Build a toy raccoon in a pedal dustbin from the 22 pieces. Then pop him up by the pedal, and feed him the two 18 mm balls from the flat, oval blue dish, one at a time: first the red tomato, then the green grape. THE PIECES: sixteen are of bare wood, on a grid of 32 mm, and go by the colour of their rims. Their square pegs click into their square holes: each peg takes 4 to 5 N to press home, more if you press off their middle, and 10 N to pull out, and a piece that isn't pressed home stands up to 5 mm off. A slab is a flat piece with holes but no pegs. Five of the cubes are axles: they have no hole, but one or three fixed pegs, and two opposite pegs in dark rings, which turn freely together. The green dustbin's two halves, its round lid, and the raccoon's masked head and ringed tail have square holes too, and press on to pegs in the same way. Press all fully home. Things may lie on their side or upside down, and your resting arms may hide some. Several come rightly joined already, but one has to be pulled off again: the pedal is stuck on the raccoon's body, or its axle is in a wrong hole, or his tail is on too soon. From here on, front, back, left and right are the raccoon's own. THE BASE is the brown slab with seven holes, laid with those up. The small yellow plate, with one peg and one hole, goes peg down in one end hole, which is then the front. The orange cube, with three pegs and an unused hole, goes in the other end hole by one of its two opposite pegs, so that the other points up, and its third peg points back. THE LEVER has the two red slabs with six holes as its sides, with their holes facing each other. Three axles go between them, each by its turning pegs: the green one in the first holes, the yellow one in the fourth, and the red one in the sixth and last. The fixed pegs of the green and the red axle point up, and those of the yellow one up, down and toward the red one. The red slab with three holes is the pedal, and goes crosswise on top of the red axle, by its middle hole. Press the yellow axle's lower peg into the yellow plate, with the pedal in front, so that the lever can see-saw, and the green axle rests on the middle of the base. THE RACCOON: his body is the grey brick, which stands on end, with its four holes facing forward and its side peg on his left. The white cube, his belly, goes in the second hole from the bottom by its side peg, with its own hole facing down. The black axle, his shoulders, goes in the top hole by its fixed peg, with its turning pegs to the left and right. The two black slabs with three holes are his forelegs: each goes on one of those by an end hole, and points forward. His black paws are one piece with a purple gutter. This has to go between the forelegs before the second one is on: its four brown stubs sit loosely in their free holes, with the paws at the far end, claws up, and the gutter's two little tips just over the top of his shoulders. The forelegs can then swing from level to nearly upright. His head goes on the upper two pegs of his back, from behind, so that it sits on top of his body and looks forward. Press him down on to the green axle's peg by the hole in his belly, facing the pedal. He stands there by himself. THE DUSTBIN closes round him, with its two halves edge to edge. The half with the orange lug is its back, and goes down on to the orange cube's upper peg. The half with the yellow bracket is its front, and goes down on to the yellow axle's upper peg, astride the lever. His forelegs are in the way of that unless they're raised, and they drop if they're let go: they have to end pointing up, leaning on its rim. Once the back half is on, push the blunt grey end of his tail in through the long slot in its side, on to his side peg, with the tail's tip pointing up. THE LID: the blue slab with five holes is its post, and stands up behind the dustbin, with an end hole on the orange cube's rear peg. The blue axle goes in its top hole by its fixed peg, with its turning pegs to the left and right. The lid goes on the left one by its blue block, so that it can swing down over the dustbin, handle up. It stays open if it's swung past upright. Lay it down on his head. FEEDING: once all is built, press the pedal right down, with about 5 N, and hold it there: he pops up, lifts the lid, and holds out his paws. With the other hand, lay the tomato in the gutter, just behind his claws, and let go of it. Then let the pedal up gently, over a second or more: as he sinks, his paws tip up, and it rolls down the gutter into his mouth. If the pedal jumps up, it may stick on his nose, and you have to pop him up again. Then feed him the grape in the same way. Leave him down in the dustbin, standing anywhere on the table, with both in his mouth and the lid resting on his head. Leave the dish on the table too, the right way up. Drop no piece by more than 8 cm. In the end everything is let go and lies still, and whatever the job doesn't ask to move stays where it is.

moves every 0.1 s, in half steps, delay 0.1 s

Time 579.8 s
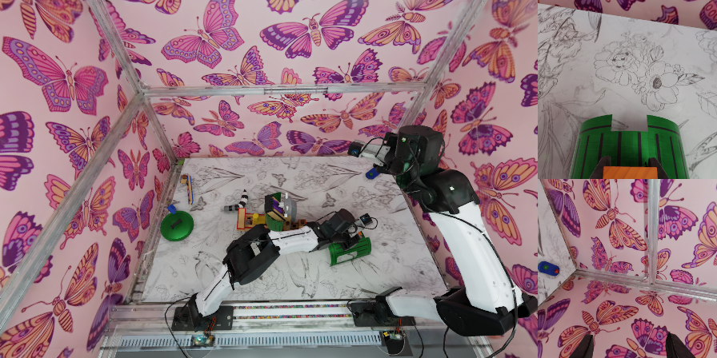C552 R581611374517533593508406532052 L583703346580556524528501404028

L514484479501504489490
L511484482501504491490
L512484484501504491490
L510484486501504491490
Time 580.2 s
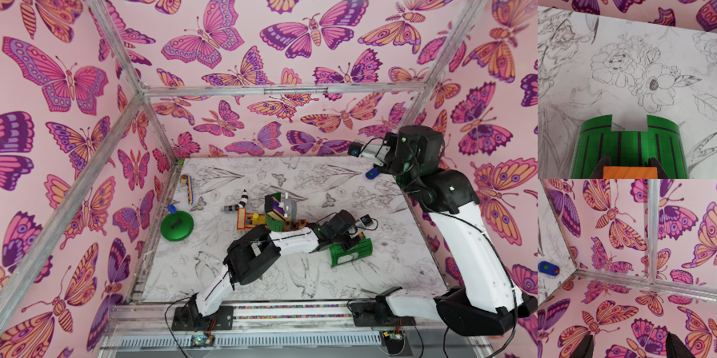C552 R581611374517533593508406532052 L584703345580555523528500404028

L510484486501504491490
L510484484501504491490
L510484486501504491490
L510484486501504491490
L510484486501504491490
L510484486501504491490
L510484486501504491490
L510484486501504491490
L510484486501504491490
L509482487502502493490
L508482491502502493490
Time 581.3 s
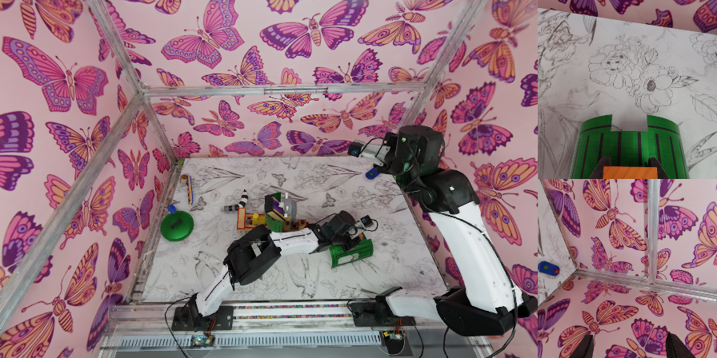C552 R581611374517533593508406532052 L584703344581554522527500404028

L505484496
L502482501
L501482504
L501482504
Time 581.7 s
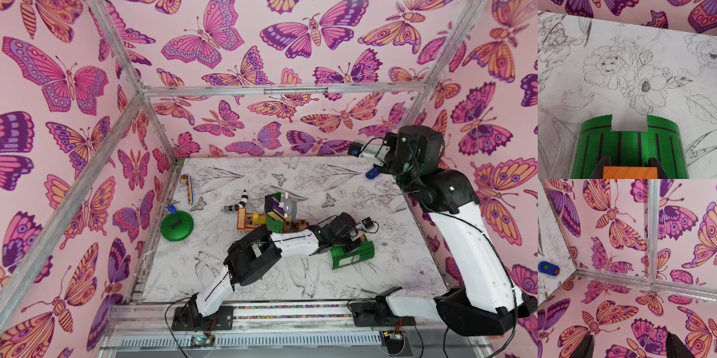C552 R581611374517533593508406532052 L585703343582553522526500403028

L501482504
L501482504
L501482504
L501482504
L501484504
L501484504
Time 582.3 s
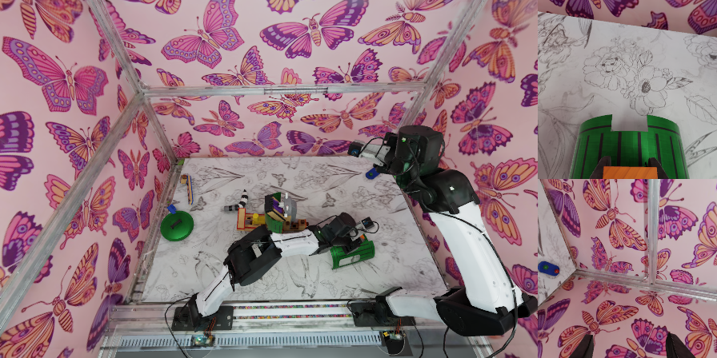C552 R581611374517533593508406532052 L585703343582553522526500403028

L499486502
L499486502
L499486502
L501486502
L501486504
L501486504
L501484504
L501486504
L501486502
L501486504
L499486504
L501484504
L501486504
L501486504
L499486502
L501486502
L501484504
L501486504
L501484504
L501486502
L501486504
L501486504
L501484504
L501484504
L501486502
L499484504
L499492504
L499498502
hold
L499504502
